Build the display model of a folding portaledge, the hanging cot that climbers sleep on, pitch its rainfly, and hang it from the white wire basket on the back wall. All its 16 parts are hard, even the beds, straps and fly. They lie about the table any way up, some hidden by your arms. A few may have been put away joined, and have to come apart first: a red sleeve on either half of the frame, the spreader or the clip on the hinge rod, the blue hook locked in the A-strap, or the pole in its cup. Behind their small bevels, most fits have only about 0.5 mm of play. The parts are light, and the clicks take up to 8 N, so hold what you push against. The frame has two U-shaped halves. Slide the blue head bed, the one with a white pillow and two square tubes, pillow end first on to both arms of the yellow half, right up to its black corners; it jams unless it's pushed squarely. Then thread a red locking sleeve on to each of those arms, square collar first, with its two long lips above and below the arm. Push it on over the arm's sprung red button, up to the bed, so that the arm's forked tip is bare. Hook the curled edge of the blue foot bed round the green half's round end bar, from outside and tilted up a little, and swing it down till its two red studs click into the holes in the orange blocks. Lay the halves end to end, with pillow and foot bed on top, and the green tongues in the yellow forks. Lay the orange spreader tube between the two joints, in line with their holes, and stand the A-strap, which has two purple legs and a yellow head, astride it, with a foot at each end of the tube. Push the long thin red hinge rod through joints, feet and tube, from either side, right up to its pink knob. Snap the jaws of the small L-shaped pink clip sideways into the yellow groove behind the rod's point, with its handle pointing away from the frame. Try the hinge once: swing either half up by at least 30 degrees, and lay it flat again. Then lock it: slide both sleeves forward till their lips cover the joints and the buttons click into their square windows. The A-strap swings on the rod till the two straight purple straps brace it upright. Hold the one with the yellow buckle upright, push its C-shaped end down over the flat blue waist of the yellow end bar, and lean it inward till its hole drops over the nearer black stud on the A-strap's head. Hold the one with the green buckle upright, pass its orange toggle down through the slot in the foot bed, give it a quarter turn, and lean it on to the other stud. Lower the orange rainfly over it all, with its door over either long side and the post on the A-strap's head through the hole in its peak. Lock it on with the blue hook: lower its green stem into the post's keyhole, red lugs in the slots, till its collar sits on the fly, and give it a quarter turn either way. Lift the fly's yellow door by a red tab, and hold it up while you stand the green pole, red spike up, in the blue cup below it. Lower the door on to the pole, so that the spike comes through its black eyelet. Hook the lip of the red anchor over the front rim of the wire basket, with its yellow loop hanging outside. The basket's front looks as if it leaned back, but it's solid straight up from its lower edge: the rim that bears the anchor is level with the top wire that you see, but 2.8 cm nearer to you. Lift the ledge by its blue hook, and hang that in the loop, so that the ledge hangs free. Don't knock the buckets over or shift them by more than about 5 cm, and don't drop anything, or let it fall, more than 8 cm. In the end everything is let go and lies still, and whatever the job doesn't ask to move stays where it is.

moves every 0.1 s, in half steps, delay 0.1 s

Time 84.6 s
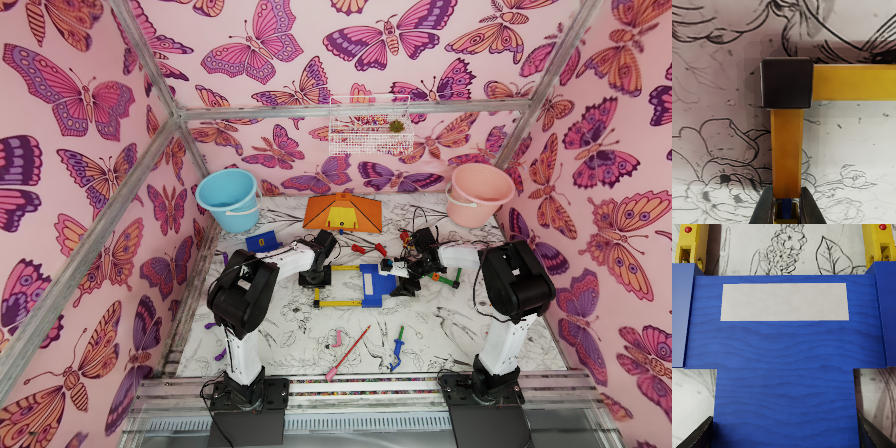C551 R540712359439579498500502600076 L482715361501599516600499503014

R497498505 L492504503
R497498505 L492504503
R499498504 L492504503
L492504503
L492504501
L494504501
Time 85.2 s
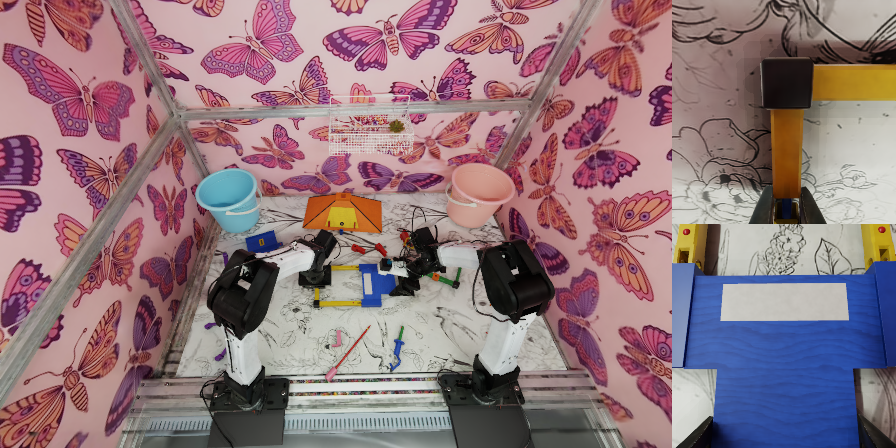C551 R540712359439579498500502600076 L482715361501599516600499503014

L494504501
L492504501
R498498500 L492504503
R496500499 L492504503
R494500499 L494504501
R492500499 L494504501
R494500499 L492504501
R496500499 L492502503
L492504503
L494504501
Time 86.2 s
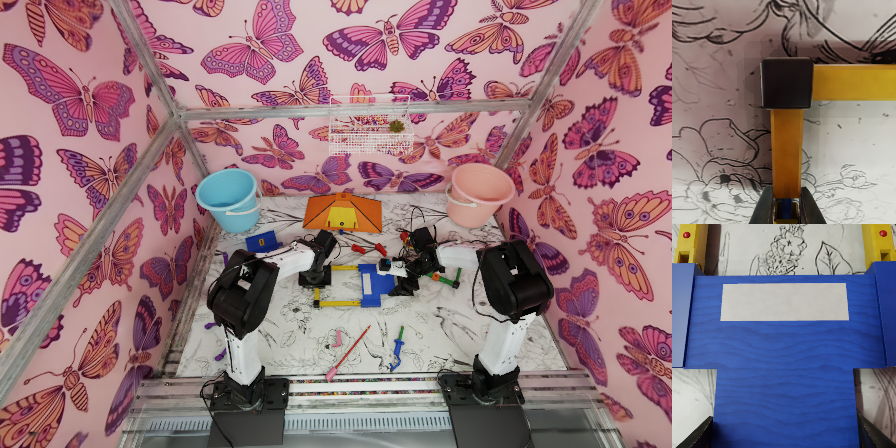C551 R539712359439580498499502600076 L482715361501599516600499503014

L492504503
L492504503
L492504503
L494504501
L494504501
R496500499 L492502503
R490500500 L492504503
R492500499 L492504503
